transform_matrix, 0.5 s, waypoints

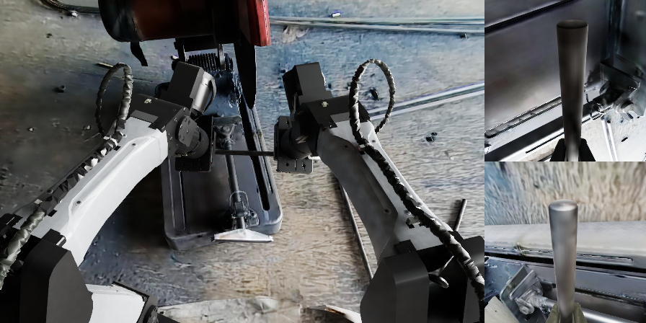R 381 66 158, 27 31 -91, -88 -30 -36, 10. L 331 205 162, 43 -3 -90, 86 29 41, 10. Camera -3 3 742, 49 19 -85, 36 -93 0
right matrix: 0.381 -0.884 0.269 0.381 -0.904 -0.296 0.309 0.066 -0.194 -0.361 -0.912 0.158; gripper: 0.010
left matrix: -0.253 0.865 0.433 0.331 0.955 0.294 -0.029 0.205 -0.153 0.407 -0.901 0.162; gripper: 0.010

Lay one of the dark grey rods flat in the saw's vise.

right matrix: 0.381 -0.884 0.269 0.382 -0.904 -0.296 0.308 0.065 -0.193 -0.361 -0.912 0.158; gripper: 0.000
left matrix: -0.253 0.864 0.435 0.331 0.955 0.294 -0.029 0.205 -0.153 0.408 -0.900 0.162; gripper: 0.030
